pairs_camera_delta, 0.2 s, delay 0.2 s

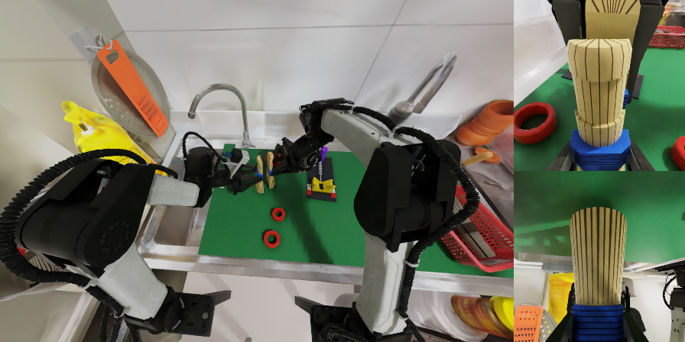R 52 -10 537, -71 51 49, 21 81 -54, 38. L 2 10 550, 97 -10 23, 22 77 -59, 38. Camera 556, -3 -56 -83

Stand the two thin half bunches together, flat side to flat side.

R: position x=-4 y=+10 z=+9 rotation rx=-0.8 ry=-0.1 rz=+0.7 grip=-38 | L: position x=+10 y=-3 z=-1 rotation rx=+3.0 ry=+0.3 rz=+0.6 grip=-38
